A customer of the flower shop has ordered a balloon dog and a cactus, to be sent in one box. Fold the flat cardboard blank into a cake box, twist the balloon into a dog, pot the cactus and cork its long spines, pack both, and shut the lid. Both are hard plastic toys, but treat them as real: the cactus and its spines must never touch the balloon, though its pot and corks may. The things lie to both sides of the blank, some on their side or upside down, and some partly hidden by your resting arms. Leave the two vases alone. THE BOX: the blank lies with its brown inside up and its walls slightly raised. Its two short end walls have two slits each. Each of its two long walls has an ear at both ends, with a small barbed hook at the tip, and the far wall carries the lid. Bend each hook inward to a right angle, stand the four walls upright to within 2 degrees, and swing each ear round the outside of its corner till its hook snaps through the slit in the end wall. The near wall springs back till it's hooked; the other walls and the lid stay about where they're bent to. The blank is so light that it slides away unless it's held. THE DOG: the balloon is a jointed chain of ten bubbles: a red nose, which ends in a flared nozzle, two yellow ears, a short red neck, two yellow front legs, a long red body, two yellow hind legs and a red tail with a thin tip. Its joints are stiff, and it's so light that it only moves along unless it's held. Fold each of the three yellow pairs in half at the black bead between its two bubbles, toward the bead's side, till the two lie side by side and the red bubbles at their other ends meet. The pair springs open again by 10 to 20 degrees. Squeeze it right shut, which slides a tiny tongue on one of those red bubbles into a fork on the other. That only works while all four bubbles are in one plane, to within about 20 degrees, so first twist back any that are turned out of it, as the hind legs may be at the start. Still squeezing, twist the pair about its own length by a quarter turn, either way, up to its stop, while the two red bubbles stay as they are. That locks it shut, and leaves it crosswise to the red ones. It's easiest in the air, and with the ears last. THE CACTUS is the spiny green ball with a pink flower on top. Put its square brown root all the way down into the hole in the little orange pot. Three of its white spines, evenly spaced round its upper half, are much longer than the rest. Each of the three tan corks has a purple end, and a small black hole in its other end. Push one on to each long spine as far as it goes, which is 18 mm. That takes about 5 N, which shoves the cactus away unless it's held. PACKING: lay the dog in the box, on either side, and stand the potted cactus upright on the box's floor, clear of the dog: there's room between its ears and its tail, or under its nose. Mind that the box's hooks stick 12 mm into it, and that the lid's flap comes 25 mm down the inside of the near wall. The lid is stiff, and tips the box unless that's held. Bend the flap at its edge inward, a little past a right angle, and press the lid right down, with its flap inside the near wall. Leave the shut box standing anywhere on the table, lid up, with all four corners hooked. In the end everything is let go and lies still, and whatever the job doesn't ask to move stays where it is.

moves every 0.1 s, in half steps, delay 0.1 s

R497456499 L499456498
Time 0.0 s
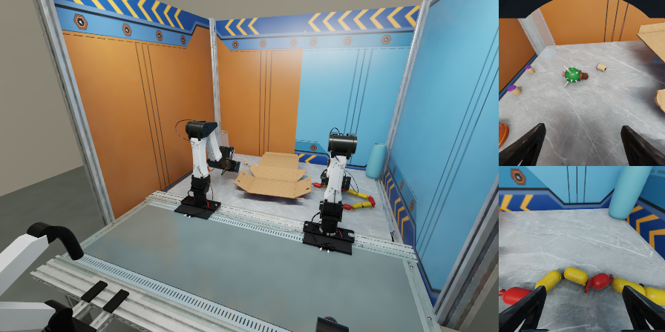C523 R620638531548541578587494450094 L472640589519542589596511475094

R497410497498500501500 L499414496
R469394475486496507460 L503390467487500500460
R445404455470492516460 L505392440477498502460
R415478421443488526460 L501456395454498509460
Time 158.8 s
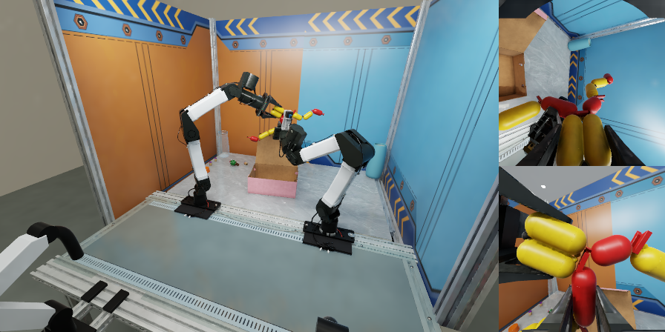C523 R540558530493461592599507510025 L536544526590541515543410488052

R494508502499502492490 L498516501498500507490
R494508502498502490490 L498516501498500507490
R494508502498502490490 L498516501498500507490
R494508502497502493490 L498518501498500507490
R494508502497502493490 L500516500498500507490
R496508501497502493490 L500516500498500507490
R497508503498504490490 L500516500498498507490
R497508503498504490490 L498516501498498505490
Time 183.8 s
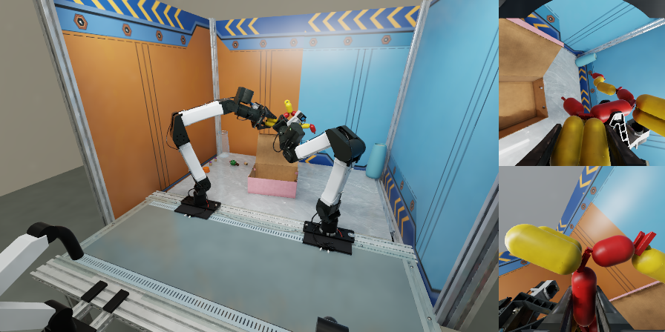C523 R542552535503452588571563532025 L531558535588537530546416470053

R500496496503496507490 L502492493498504494490
R500496496503496507490 L502492493498504494490
R501496497503496507490 L502490493498506490490
R501496497503496507490 L502490493499508485490
R501496497504496509490 L502488493499508485490
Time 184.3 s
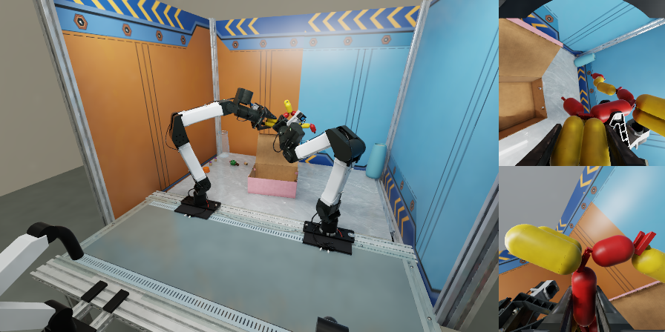C523 R542552535503453588572562531025 L531558535589535529544415470053

R500494496504494509490 L501486491498508490490
R502492495506494511490 L503484490499508492490
R502492495507494512490 L503484490499508492490
R502492495507494512490 L503484490499508492490
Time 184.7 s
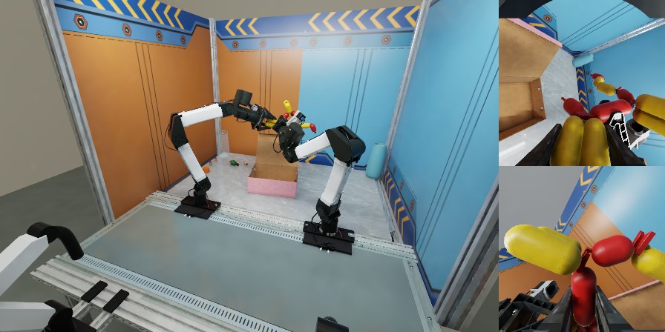C523 R542553536502453588573561530025 L531559535590534529542414470053

R500492494507494512490 L500484489499508492490
R502492495505494513490 L502484489499508492490
R502492495507494512490 L502484489499508492490
R502492495507494512490 L500484489499508492490
R502492495507494512490 L500484489499508492490
R502492495505494513490 L500484489499508492490
R502492495505494513490 L500484489499508492490
R500494494505494513490 L500484489500506494490
R502492495505494513490 L500484489500506494490
R502492495505494513490 L500484489500506494490
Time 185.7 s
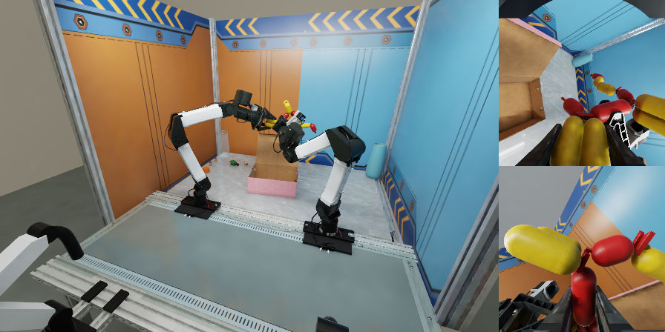C523 R542553536502453588573561530025 L531559535590533528541414470053

R502492495507494512490 L501482491500506494490
R502492495505494513490 L500484489500506494490
R502492495505494513490 L500484489500506494490
R502492495505494513490 L500484489500506494490
R502492495505494513490 L500484489500506494490
R502492495505494513490 L500484489500506494490
R502492495505494513490 L500484489500506494490
R502492495505494513490 L500484489500506494490
R502492495507494512490 L501484491500506494490
R502494495506496511490 L501484491500504494490
R505494496504496509490 L502486493500504496490
R505496496504496509490 L502488495
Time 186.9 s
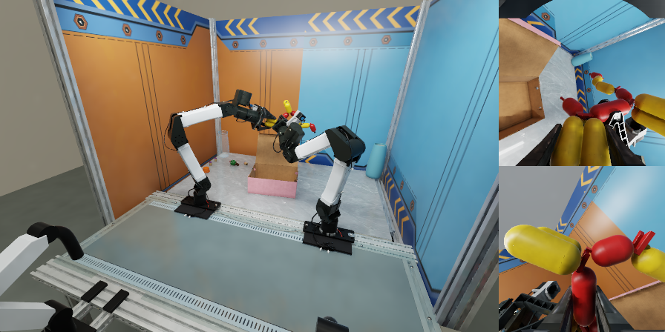C523 R542552535502452588572561532025 L531559535590533527540413470052

R505496496504498509490 L501488497
R505496496504496509490 L501488497536514506490
R505496496504498509490 L500488496570524515490
R505496496504498509490 L502488495601534524490
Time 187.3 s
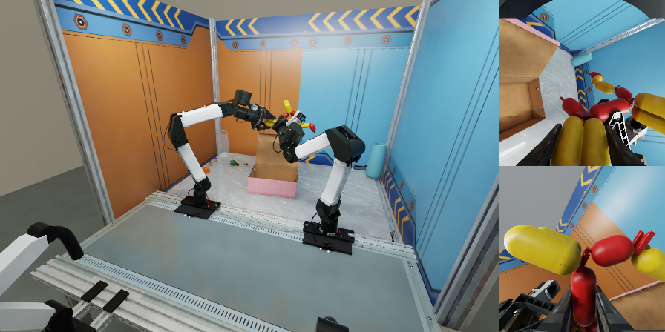C523 R542552535502452588572562532025 L531559535591533527541416465052

R505496496503498507490 L502488495618538529490
R505496496503498507490 L501490497627540531490
R505496496503498507490 L501490497630542533490
R505496496503498507490 L499490498632542532490
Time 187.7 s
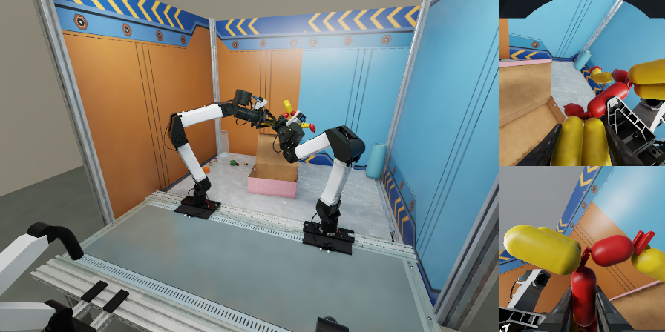C523 R542552535502452588571562532025 L530559535591532527540450423052

R505496496502498506490 L499490498632542534490
R503496497 L499494498632542534490
L499496496633542536490
L499500496598532527490
